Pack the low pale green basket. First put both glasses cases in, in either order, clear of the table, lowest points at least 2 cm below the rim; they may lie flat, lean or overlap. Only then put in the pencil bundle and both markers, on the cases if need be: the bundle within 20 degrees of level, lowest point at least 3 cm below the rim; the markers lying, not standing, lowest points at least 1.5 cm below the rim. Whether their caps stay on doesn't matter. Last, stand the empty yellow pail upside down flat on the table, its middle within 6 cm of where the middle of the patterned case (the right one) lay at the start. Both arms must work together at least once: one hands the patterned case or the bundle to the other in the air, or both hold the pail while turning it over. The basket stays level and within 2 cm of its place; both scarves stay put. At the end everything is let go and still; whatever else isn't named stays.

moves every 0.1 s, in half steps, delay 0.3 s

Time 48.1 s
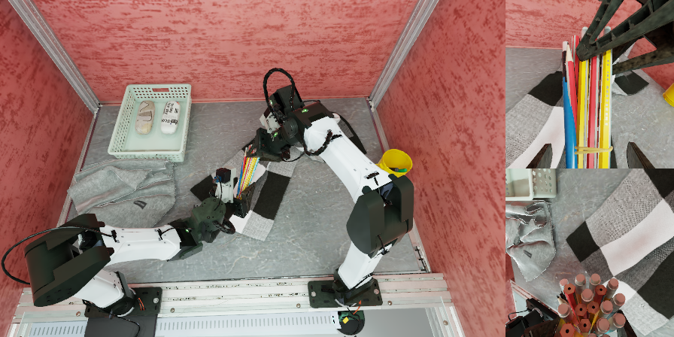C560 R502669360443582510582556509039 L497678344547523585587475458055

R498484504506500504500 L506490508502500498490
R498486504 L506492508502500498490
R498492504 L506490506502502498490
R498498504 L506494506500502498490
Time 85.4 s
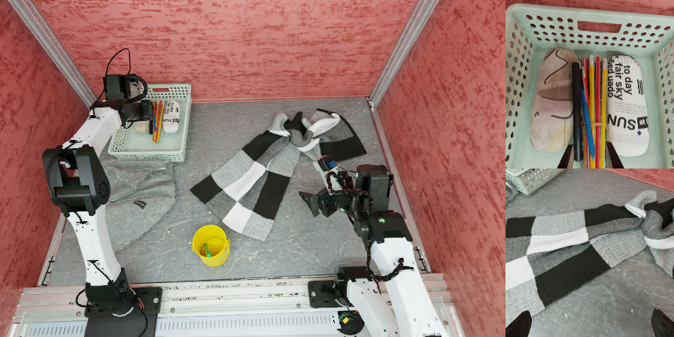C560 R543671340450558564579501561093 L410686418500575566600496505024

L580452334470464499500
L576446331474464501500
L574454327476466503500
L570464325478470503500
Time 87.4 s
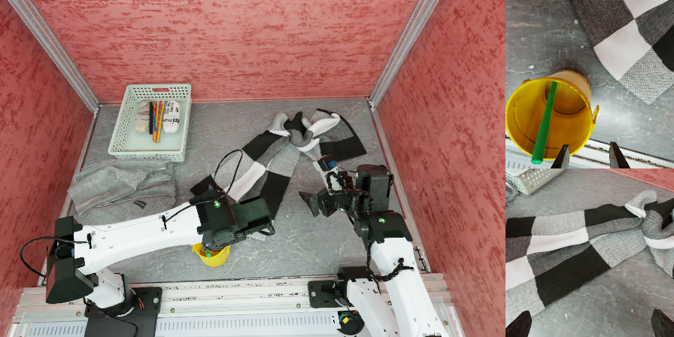C560 R543671340450558564579501561093 L484680304491597524595501531032

L451484470504490510500
L451484482504492508500
L454482490504494508500
L456484490504496508500
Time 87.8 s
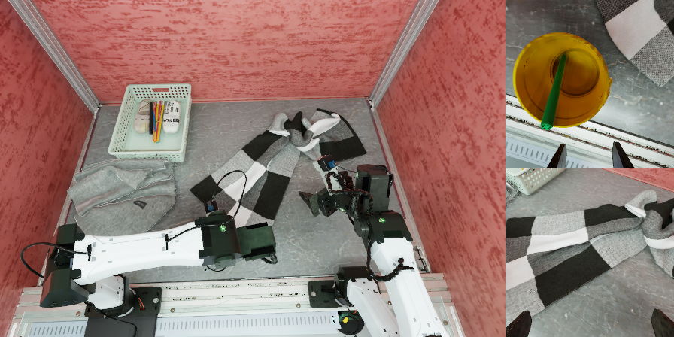C560 R543671340450558564579501561093 L483681295488596524594503534035

L458484492504498508500
L456484492504498510500
L456484492504500510500
L458484492504500510500
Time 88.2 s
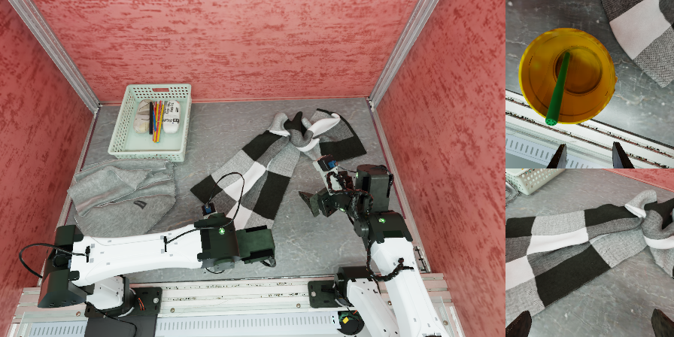C560 R543671340450558564579501561093 L483681294488596523593503536035

L458484492504500510500
L458484492504500510500
L456484492504500510500
L456484492504500510500
L462484494504500508500
L466488496504498508500
L468490496504498508500
L468490496504498508500
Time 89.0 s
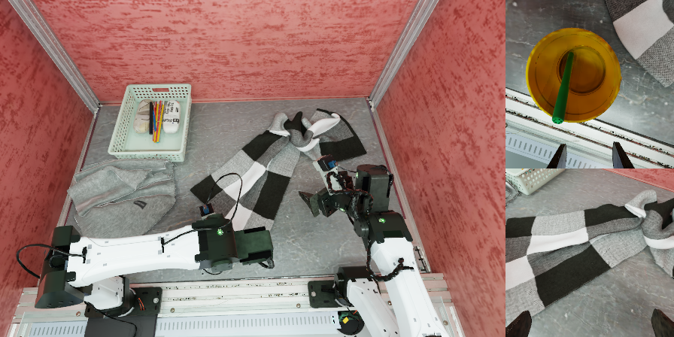C560 R543671340450558564579501561093 L482680294488596523593503536035

L468490496504500508500
L470490497504500508500
L470490497504500508500
L470490497504500508500
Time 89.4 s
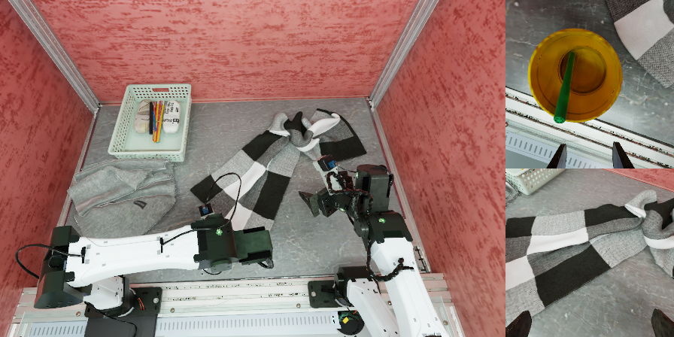C560 R543671340450558564579501561093 L482680294487596523593503536035

L470490499504500508500
L470490499504500508500
L474490499504500506500
L478490501504500506500
L478492501504500506500
L478492501504500506500
L480492501
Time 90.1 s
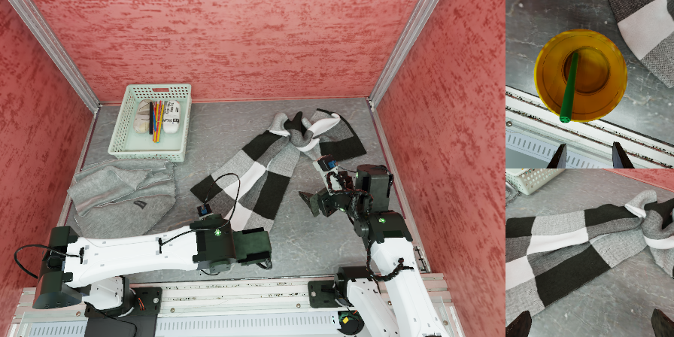C560 R543671340450558564579501561093 L480680293486596523593504536035

L480492501
L478500509494504510500
L473506515483510513500
L471514523471516517496
L469522527461520520500
L473528525453526518494
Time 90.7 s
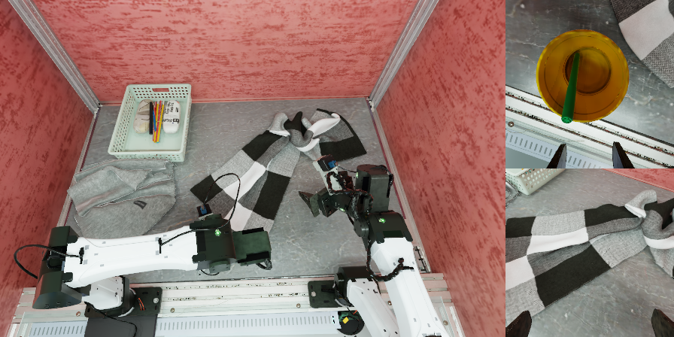C560 R543671340450558564579501561093 L480680293486596522593506535035

L479526521447528512500
L481522519446530503495
L483518517444530497500
L484532505454526496500
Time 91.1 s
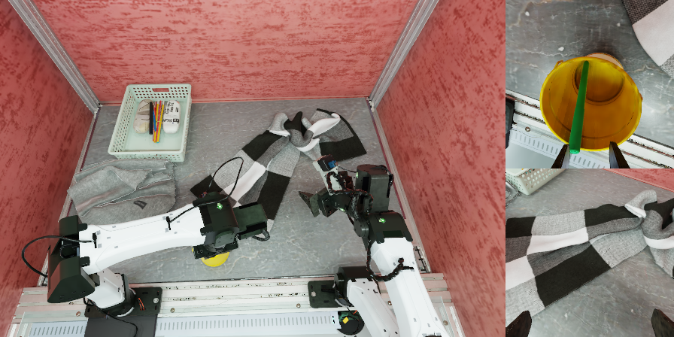C560 R543671340450558564579501561093 L476683300480598507594518528030

L486544493464522496500
L487552481476516497500
L487558479484510499500
L491554484490506500500
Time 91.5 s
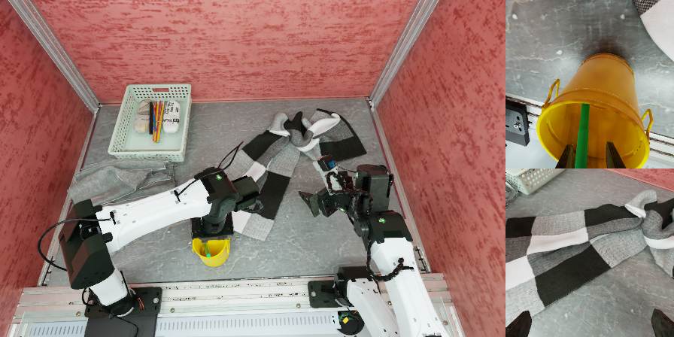C560 R543671340450558564579501561093 L473688305480597487597521515026

L494546490494504500500
L496538492
L496528494
L494524492
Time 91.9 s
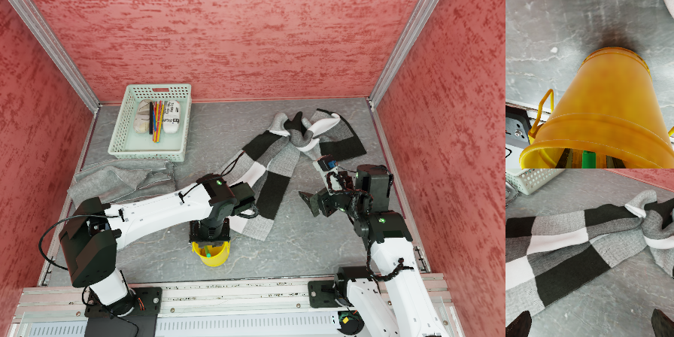C560 R543671340450558564579501561093 L471695302480596481597522508026

L492522492
L490524490494500504500
L490524490494500504500
L492524490
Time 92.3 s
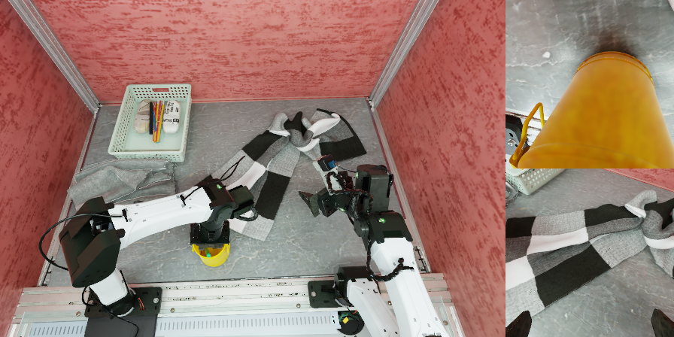C560 R543671340450558564579501561093 L471699302481596482597521508026

L490526490
L490524492
L490524492
L488522491496500504500
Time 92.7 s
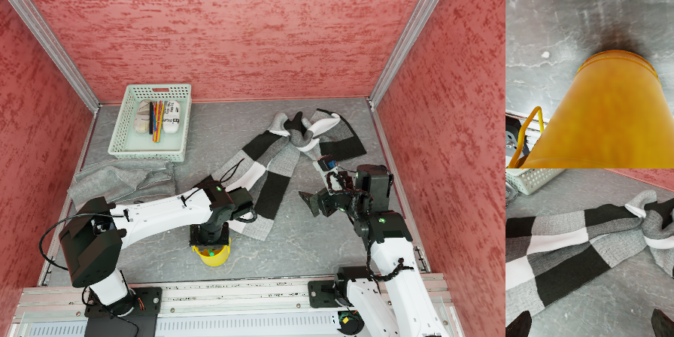C560 R543671340450558564579501561093 L470700301481596481597521508025

L488522491496500504500
L488522491496500506495
L488522491494500506495
L488520493494500506490
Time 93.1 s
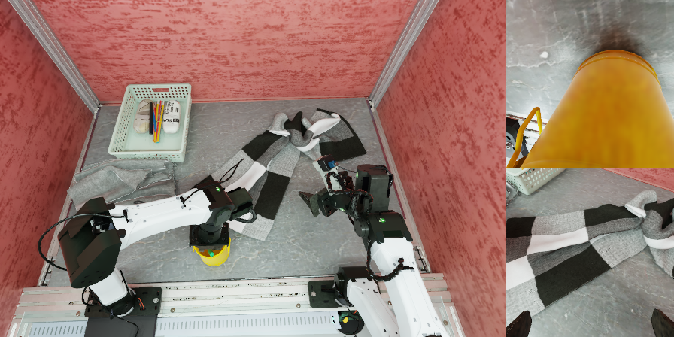C560 R543671340450558564579501561093 L470701301481596481598520508025

L490516494496500506490
L490514492496500506492
L500500500500500500494
L500500500500500500495
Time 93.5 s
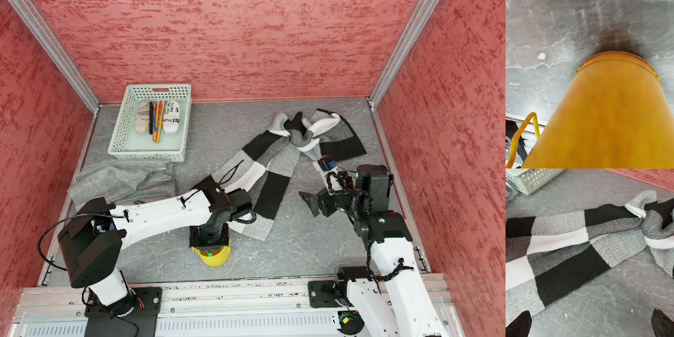C560 R543671340450558564579501561093 L470702301481596481598520507015

L500500500500500500495
L500500500500500500495
L500500500500500500505
hold
